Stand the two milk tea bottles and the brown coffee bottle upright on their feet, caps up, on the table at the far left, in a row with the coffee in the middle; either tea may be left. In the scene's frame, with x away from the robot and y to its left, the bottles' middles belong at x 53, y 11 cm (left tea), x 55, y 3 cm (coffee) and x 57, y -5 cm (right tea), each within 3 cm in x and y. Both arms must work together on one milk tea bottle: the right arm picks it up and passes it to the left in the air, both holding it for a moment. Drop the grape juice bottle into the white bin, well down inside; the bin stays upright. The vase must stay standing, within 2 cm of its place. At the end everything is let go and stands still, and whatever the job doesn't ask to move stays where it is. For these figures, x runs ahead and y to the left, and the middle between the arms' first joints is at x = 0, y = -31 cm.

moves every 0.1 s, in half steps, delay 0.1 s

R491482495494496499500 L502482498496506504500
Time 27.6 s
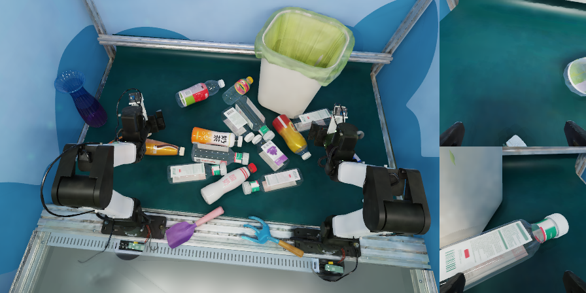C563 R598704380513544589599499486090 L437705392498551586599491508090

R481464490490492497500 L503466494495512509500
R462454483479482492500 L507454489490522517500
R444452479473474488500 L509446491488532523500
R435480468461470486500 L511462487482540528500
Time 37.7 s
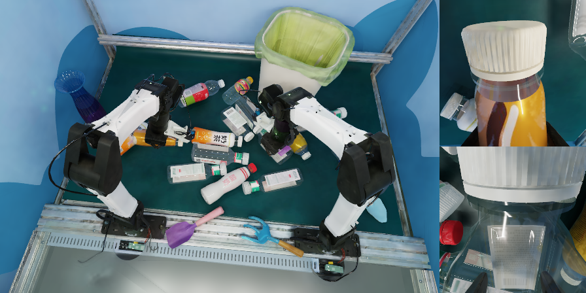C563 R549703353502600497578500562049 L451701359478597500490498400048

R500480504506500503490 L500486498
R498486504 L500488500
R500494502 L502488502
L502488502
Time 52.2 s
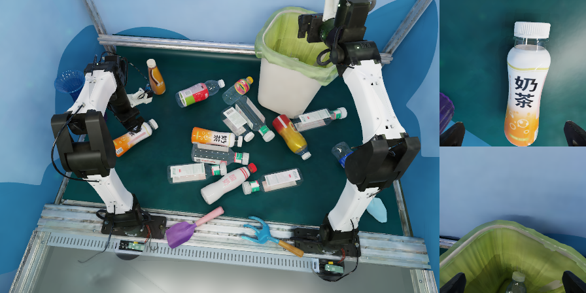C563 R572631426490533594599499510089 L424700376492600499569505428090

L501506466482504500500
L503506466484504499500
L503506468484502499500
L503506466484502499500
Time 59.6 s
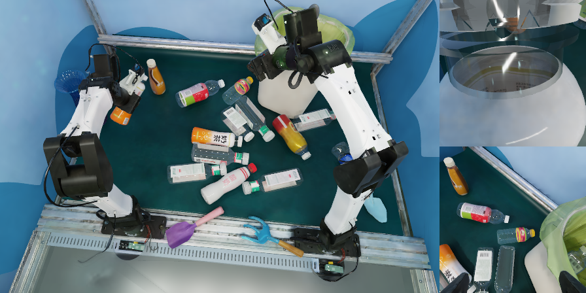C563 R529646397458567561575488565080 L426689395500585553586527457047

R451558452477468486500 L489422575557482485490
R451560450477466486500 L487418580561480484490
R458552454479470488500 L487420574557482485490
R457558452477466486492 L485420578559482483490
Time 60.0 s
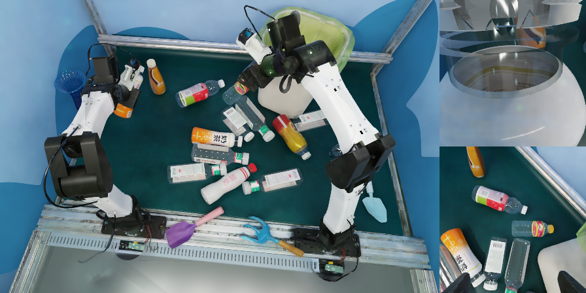C563 R521656392455576548564490576080 L425687402500575566591528469047

R457562452475464486492 L482418586561480482490
R466554455477468488500 L483426578555484483490
R465562451475466488500 L481434582555482483490
R465568447473464486500 L477438582556482481490
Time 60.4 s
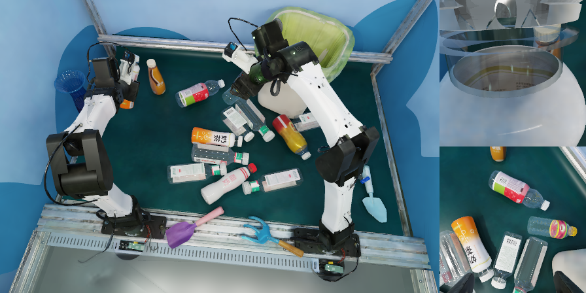C563 R515665389454582535553494585073 L424684411498563578595526481047

R470554453477468490500 L479438574553484483490
R469562451475464488494 L477438574556482481490
R473568446473462488494 L475432577560480480490
R477556452475466490500 L476432566557482483490
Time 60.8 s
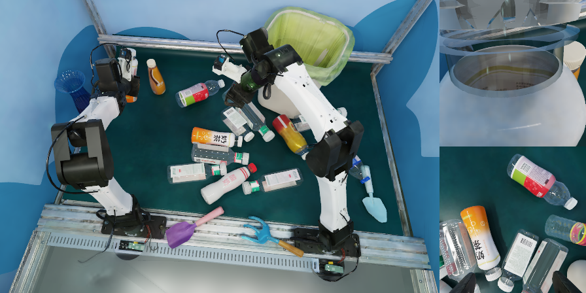C563 R509675386454586521540499592068 L422686419497551586598520492047

R477566448473466488500 L476442563557480483490
R477570446471464489500 L475446561561480482490
R479562446473468490500 L477446556557482483490
R479568444473468488500 L479464552558482481490
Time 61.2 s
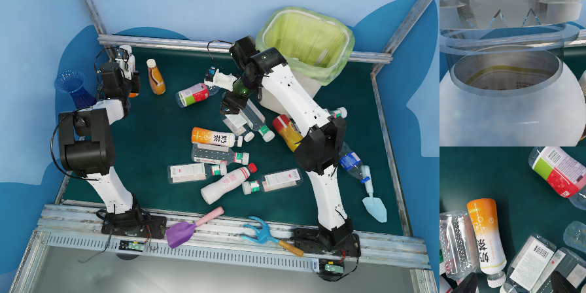C563 R505686384457590508527505596068 L420690426493539592599513503047

R481566444473470490500 L483470550560482480490
R485544451477476492500 L486460539555486485490
R490538453479480494500 L488464527545490490490
R494530456482484496500 L494450521542494494490
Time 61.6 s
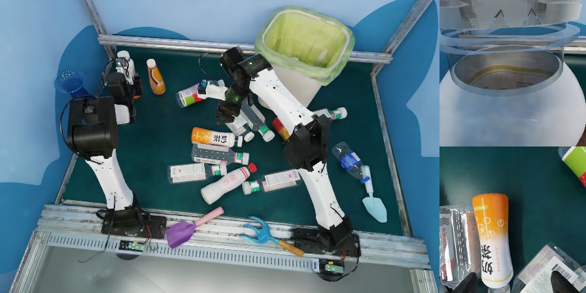C563 R501695381460592498518510598068 L417699430488530595599505511047

R496526456482486496500 L496450518540496496490
R498524458482490496500 L497456514532496497490
R498530460482492496500 L499462510528498497490
R498528462484492495500 L499460510526498500490
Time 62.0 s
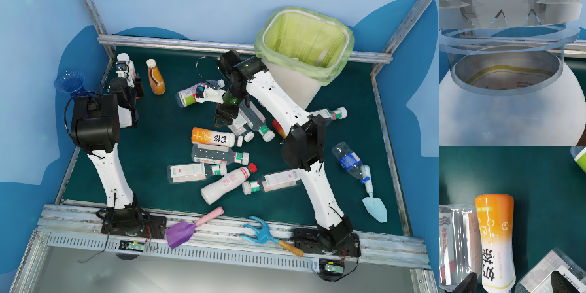C563 R500698380460592496515511598067 L417701431487524596599503512047

R499526464484492495500 L499460510526498500490
R497522466486492497500 L499466508524498500490
R499518466486494497500 L499460508522498500490
R501516468486494497500 L499466508520498498490
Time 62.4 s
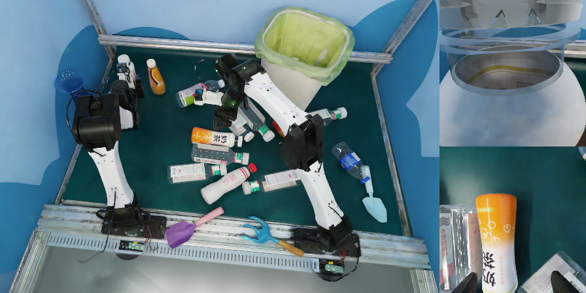C563 R499700379461592494514512598067 L417702432487521597599503513047

R503510468486494497500 L499472508518498498490
R503506470486494497500 L499478508518498498490
R503506468486494497500 L499478506516500499490
R503506468486494497500 L501478506514500499490
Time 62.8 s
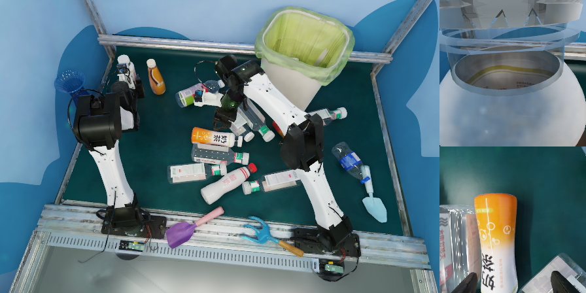C563 R499701379461592494514512598068 L417702432487518597599502513047

R503506468486494497500 L498478504512498499490
R503504468486494497500 L498478504512498499490
R503506468486494497500 L498478504512498499490
R505504469488496497500 L498478504512498499490
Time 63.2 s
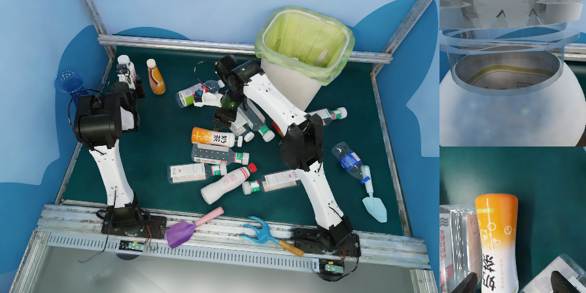C563 R498701379461592493513513598067 L417702432487518598599502513047

R506502473488496497500 L498478504512498499490
R508502473487496495500 L500478504512500499490
R508502473490496497500 L500478504512500499490
R508502475490496497500 L500478504512500499490
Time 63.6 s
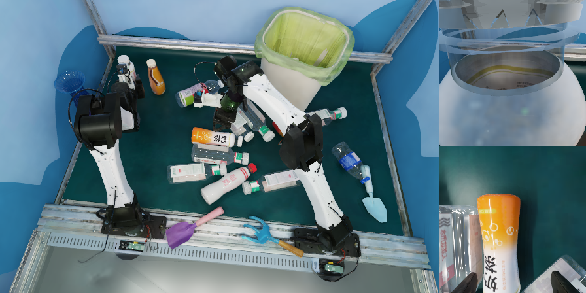C563 R498701378461592493513513598067 L417702432487518598599502513047

R508502475490496497500 L498478504510498499490
R506498475490496497500 L498478504510498499490
R506498475490498497500 L498478504510498499490
R506498475490498497500 L498478504510498499490
R506498475490498497500 L498478504510498499490
R506498475490498497500 L500478504510500499490
R506498475490498497500 L500478504510500499490
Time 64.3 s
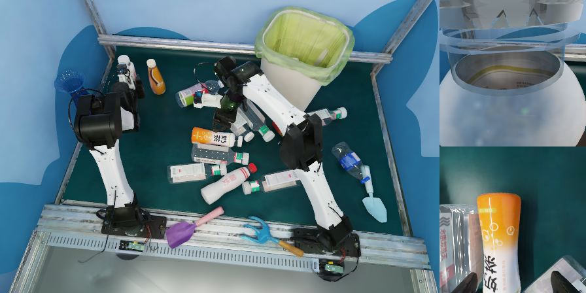C563 R498702378461592492512514598067 L417702432487517598599502513047

R506498477492498497500 L500478504510500499490
R505498484494498499500 L498478504510498499490
R505498489 L498478504510498499490
R505498493 L498478504510498499490
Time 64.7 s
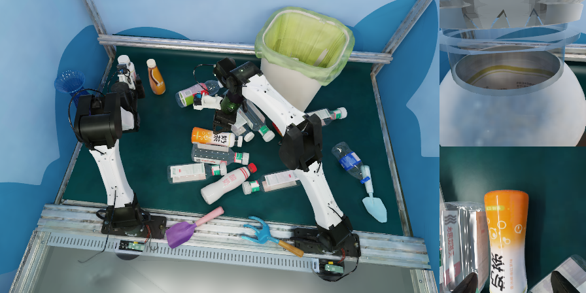C563 R498702376462592489512517598067 L417702432487517598599502513047

R505498493 L498478504510498499490
R506496495 L500478504510500499490
R506496495 L500478504510500499490
R506496495 L500478504510500499490
R506496495 L498478504510498499490
R506496495 L498478504510498499490
R506496495 L498480504510498499490
R506496495 L500478504510500499490
R506496495 L500478504510500499490
R504496498 L500478504510500499490
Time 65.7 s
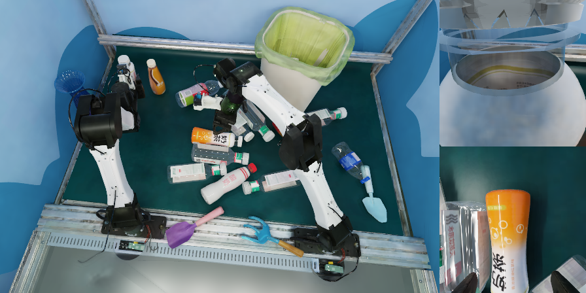C563 R499702375462592488512518598067 L417702432487517598599502513047

R504494500 L498478504510500499490
R502492500 L498480504510500499490
R502492502 L498480504510500499490
R488514503500504500500 L501486506510500499490
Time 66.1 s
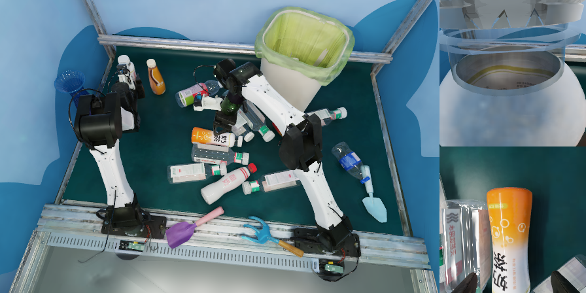C563 R499703375462592488512518598067 L417702432487517598599502513047

R476536504500506500500 L501492506512498497490
R468558503500506500500 L501496506512498497490
R462574502500506500500 L498500504510498497490
R464572503502506500500 L498500504506500497490
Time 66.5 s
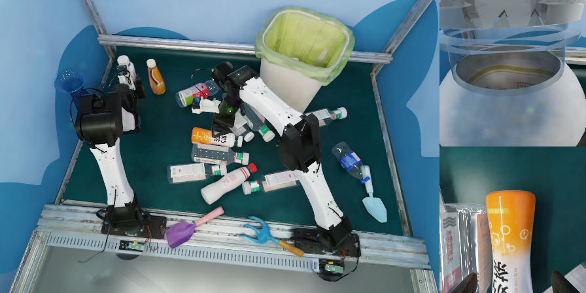C563 R496708373463592486512519597067 L416702433486513598599501514047

R467566509504506502500
R473556513504506502500
R477550514504506500500
R481542514504506500500
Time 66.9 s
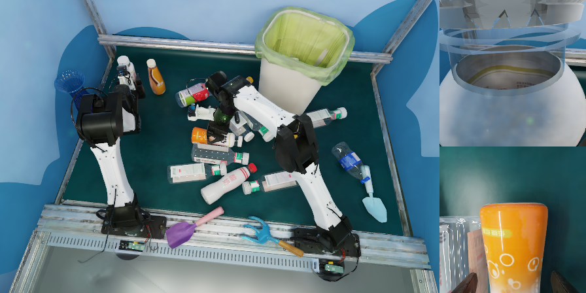C563 R492715373462591487512519597067 L416702433486512598599501514047

R485540511 L502498504
R491534509502504498467 L502500504502500500529
R495528509502504498467 L502500504500500500529
R497526508502504498482 L500498502502500500520
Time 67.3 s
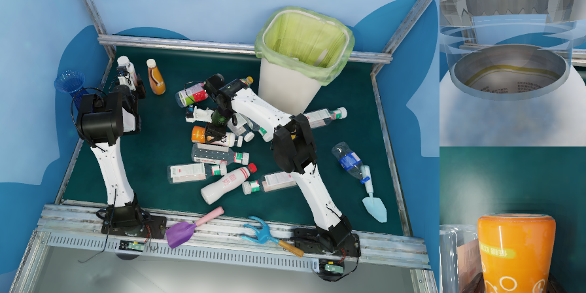C563 R491717373461591488512518598051 L416704433486513598599501514074

R497524508502504498484 L500486504
R497524508502504498484 L500480504
R497524508502504498484 L500480504
R497524508 L500480504
R497524508 L500480504
R497504508 L503468486
R495484509 L505456469
R499446508 L508436439
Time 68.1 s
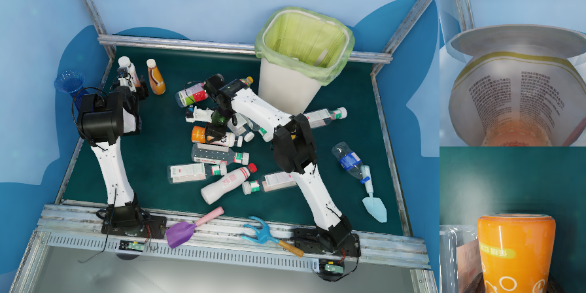C563 R491716373461591488513518597051 L417706431486516598599500514074

R505414508 L511402423510500501500
R526390498496510498490 L525380419514502505500
R547388488488518499490 L539380422513506507500
R554404475476528502490 L560400428509508511500
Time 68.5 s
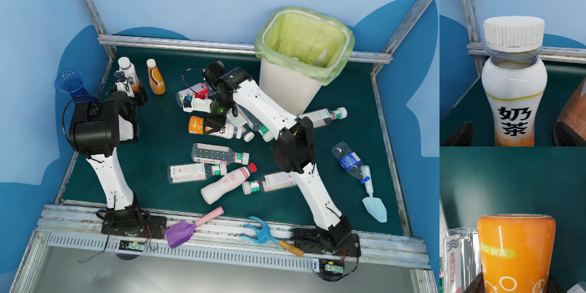C563 R490701374458590490513517598051 L420693418487512598599500513074

R552400473473538509490 L570416431505510514500
R534398481475542514490 L569430441504508518500
R516406482477540516490 L561442446502508518500
R503430488479534516490 L546454456502504518500
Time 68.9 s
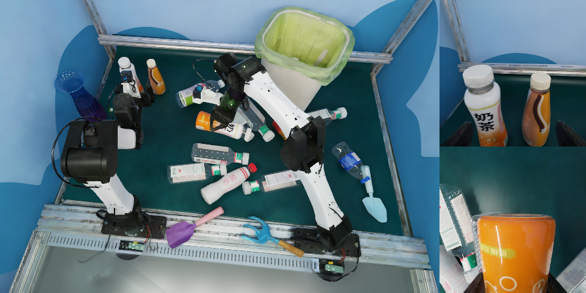C563 R497690371454588486529530591051 L434680409495508600600505504074

R499452492475534512490 L544458456500504518500
R495460494473534513490 L546458456500504518500
R498460498477534512490 L544458456501504516500
R496458502477534514490 L546456454502506518500
